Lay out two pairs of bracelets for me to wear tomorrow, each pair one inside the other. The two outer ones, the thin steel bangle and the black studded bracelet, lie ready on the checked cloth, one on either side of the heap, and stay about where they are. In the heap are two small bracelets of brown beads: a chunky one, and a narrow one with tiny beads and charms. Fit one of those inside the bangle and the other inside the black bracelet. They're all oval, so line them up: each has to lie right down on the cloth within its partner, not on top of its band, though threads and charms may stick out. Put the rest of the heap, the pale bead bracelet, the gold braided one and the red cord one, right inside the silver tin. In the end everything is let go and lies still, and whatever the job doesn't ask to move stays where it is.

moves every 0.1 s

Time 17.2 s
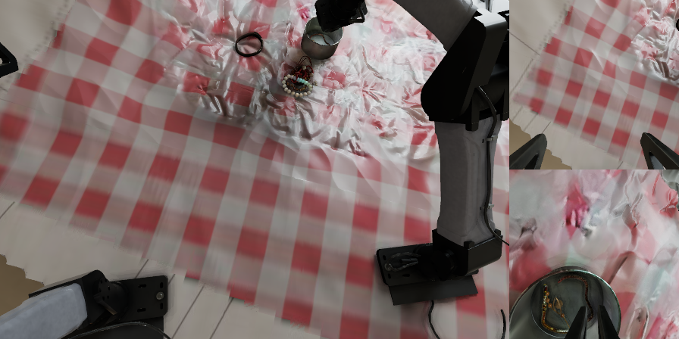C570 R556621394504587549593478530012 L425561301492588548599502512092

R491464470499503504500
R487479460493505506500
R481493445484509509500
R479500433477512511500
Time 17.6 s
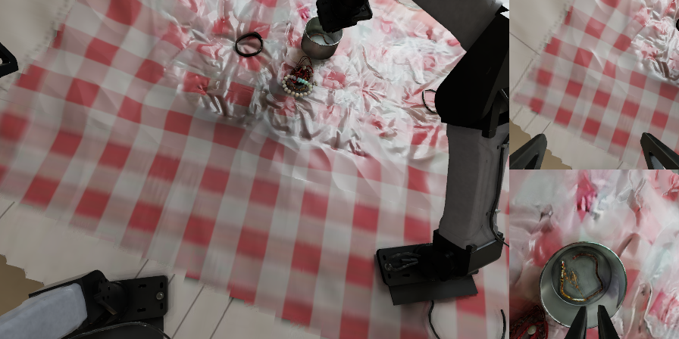C570 R553619384503591541595485528012 L425561301492588548599502512092

R478505428475513512500
R479508426474514511500
R485511444481511508500
R490512463489508506500
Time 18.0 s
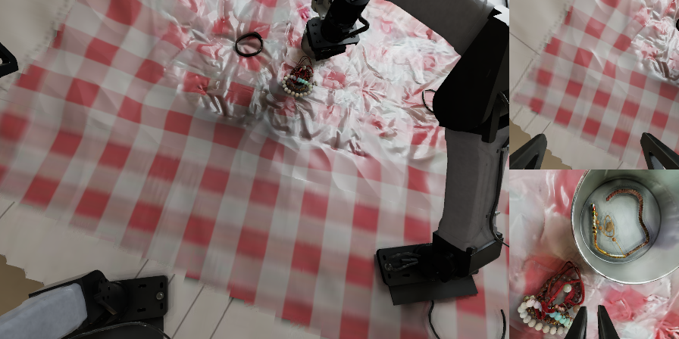C570 R548626368498598519598498520012 L425561301492588548599502512092

R494504479496506504500
R496494489500504503500
R494483498504503504500
R493480500505502504500
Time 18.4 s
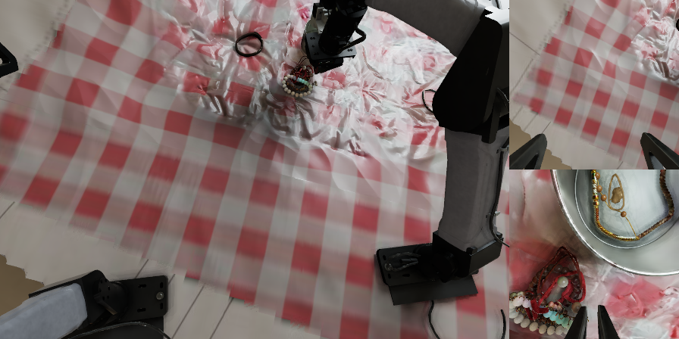C570 R548631363499599513599499516012 L425561301492588548599502512092

R493480499505501503500
R494480499504501503500
R494483499504501503500
R496490499503500502500
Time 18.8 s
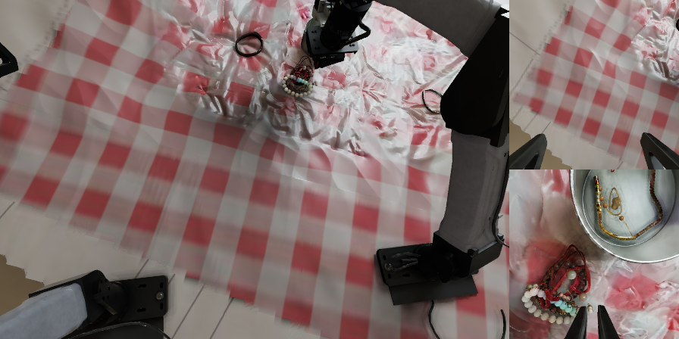C570 R547626363496599517599501515012 L425561301492588548599502512092

R498498499
R500503499
R500504500
R500504500
R500504500
R500504499
R500504499
R501504499
R500503500
R500503500
R500503500
R500503500
R500503500
R500502500
R500502500
R500502500
R500502500
R499510504498500499500
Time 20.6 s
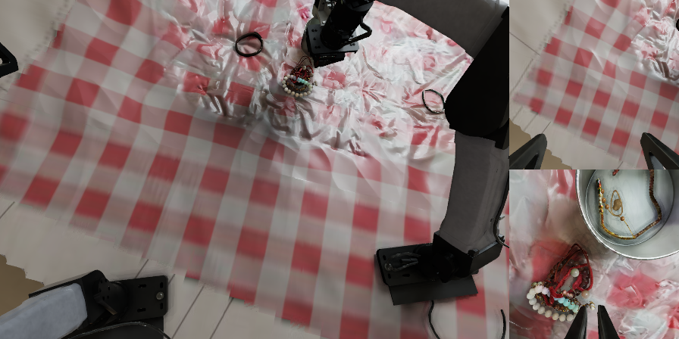C570 R547625363496598518599502515012 L425561301492588548599502512092

R497517508497500499500
R496523510496500498500
R497523508496500498500
R499518504496500498500
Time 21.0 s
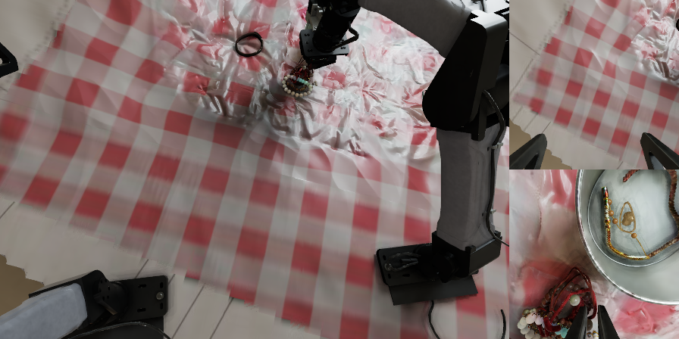C570 R545633367497599516599501515012 L425561301492588548599502512092

R501513500496500498500
R502507498497500499500
R503503496497500499500
R503502496497500499500
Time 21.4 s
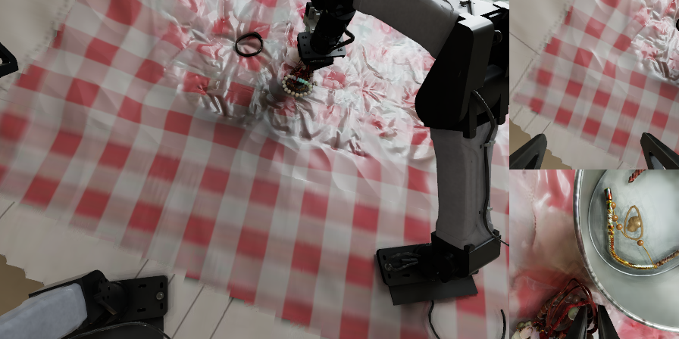C570 R545635368497599515599501515012 L425561301492588548599502512092

R503502496497500499500
R503502496497500499500
R503502496497500499500
R503502496497500499500
R503502496
R503502496
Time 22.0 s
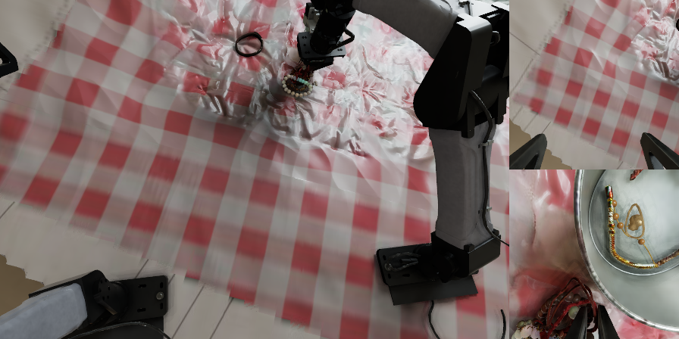C570 R545635368497599514599501515012 L425561301492588548599502512092

R503502497
R503502498
R502502498
R501502498
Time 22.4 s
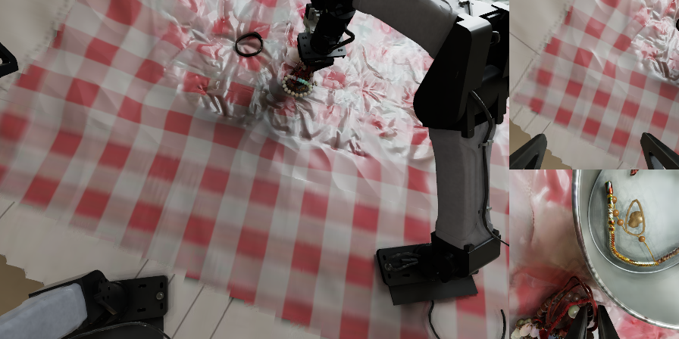C570 R545635367497599513599501515012 L425561301492588548599502512092

R501501499
R501501499
hold
hold
R500501500500500500488
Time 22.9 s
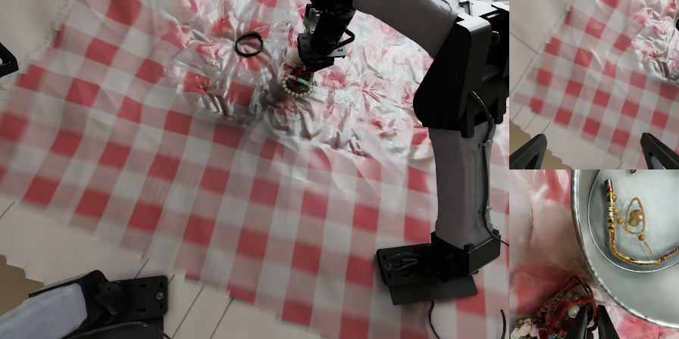C570 R545635367497599513599501515008 L425561301492588548599502512092

R501501500500500500488
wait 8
R500494500501500500499
R500486500502500500499
R500475501505498500499
R501463502507497501499
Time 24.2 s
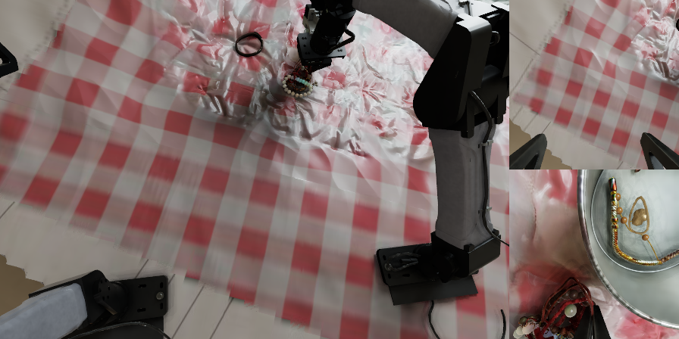C570 R544635367497599512599501516002 L425561301492588548599502512092

R501451503511492500499
R501439505516488499499
R501425514523481497499
R500416525528475495499
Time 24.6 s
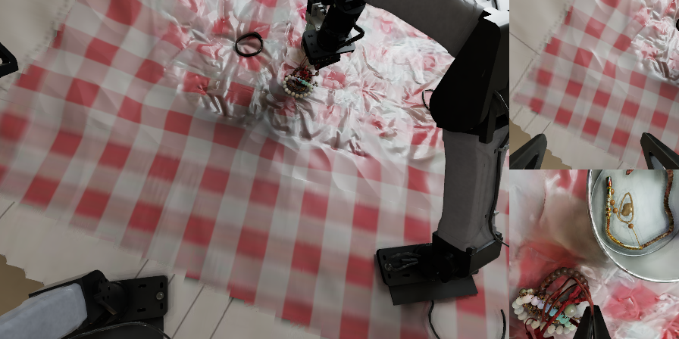C570 R547627365500599517596496529002 L425561301492588548599502512092

R505425547531468491499
R510439564532464486499
R515455574530466484499
R518465578528469484499
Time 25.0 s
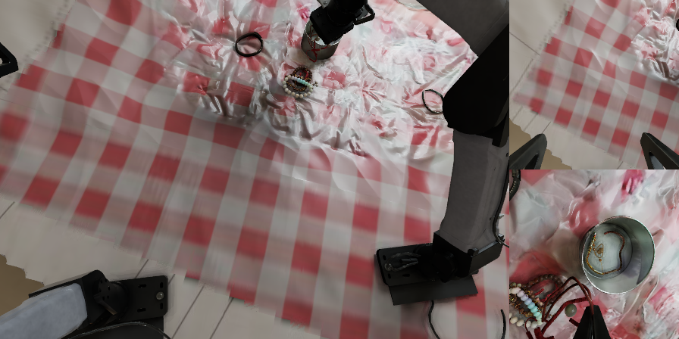C570 R550615378502593537579476557002 L425561301492588548599502512092

R518482570522477486499
R514492560518482488499
R505487543515488494499
R499478531514493498499
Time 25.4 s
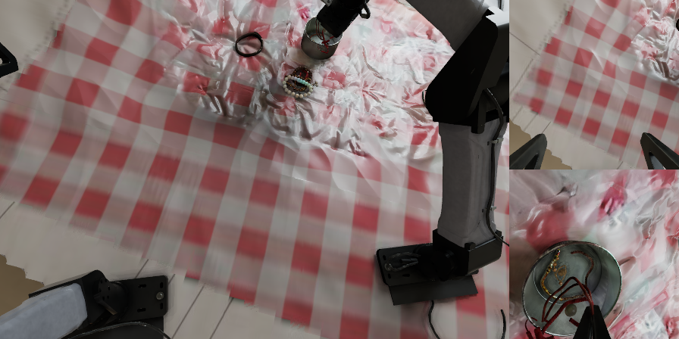C570 R556620389506590543564463568002 L425561301492588548599502512092

R496470525513497501499
R495468524513499503499
R496470522513500504499
R497476518511500503499
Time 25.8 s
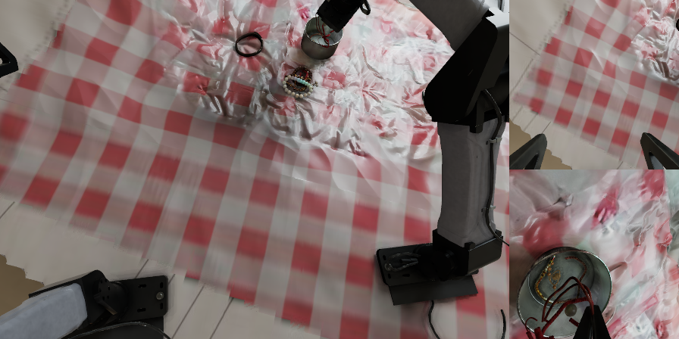C570 R555617392505588547562460568002 L425561301492588548599502512092

R498480515509501503499
R499482512507501502499
R499484508506501502499
R500488506504501502499
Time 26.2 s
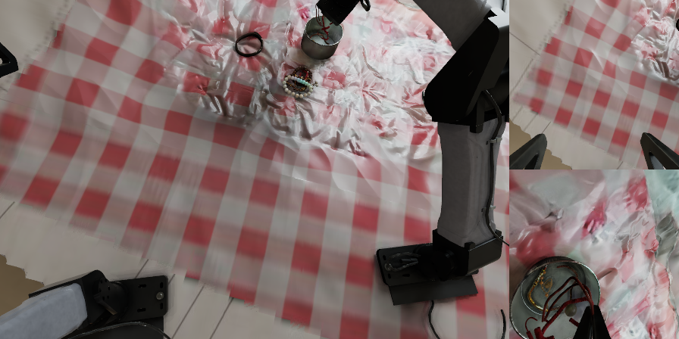C570 R555614395504585552562457565002 L425561301492588548599502512092

R501494502
R501495499
R500495499
R499495499
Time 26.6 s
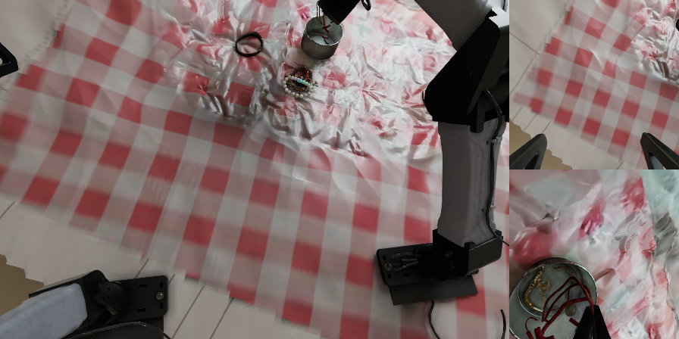C570 R555614396504585553563457565002 L425561301492588548599502512092

R499495499
R499496499
R499496499
R499496499
R499496499
R499497498
R499499498
R499499497
R499499497
R500500497
R500499498
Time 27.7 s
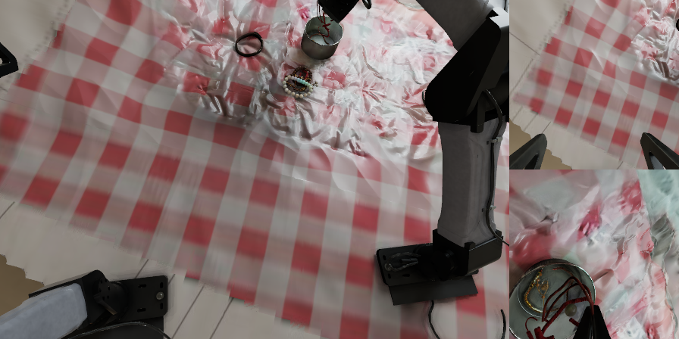C570 R555613396504584554563456564002 L425561301492588548599502512092

R500500498
R500502498
R500502498
R500502498
R500513498498500499499
